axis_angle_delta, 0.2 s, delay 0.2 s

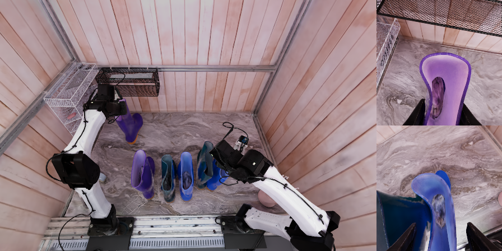R 192 -228 279, 57 -12 -81, -43 -89 -17, 60. L 504 307 286, 69 5 -73, 14 -99 7, 39. Camera -125 -46 900, 64 -1 -77, -1 -100 0

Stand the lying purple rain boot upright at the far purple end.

right position: 0.4 -0.1 -1.8; rotation: -0.63 0.72 0.29 3.7; gripper: 6.0
left position: 1.1 -0.2 -2.8; rotation: -0.57 0.58 0.58 0.9; gripper: 0.0
